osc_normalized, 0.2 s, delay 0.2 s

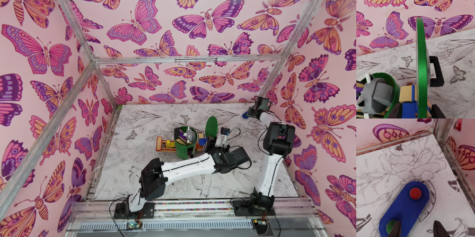R 594 -480 58, 66 -24 -71, -34 -94 0, 35. L 276 -99 245, 94 7 -34, -3 -96 -27, 33. Camera -105 73 888, 62 0 -78, -2 -100 -1

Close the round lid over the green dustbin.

[0.000, 0.000, 0.000, 0.000, 0.000, 0.000, 0.27, -0.001, 0.009, 0.009, -0.031, -0.005, 0.000, 0.59]
